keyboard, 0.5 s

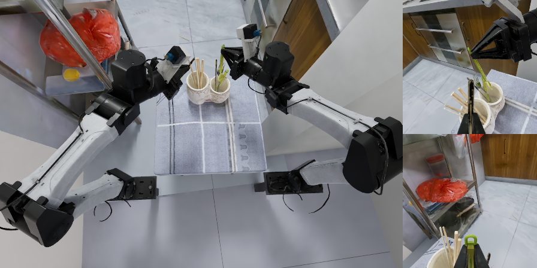R 79 546 443, -70 20 69, 72 19 67, 8. L -43 511 355, 68 35 65, 60 25 -76, 5. Camera 804, 1 96 30, 100 -1 0

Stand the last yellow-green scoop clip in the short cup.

R> a1 f59 s5 k1 l1 x8 L> x5
